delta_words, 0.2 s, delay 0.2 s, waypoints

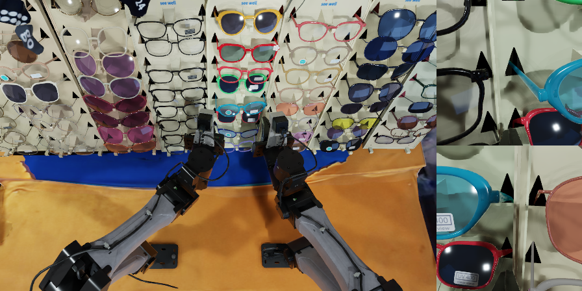R 138 677 306, -17 17 97, 98 3 17, 0. L -11 665 308, 18 16 97, 98 -2 -18, 0. Camera 903, 1 94 33, 100 -2 0

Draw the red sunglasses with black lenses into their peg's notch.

R up 8 away 18 cw 1 L right 2 up 2 away 14 ccw 2
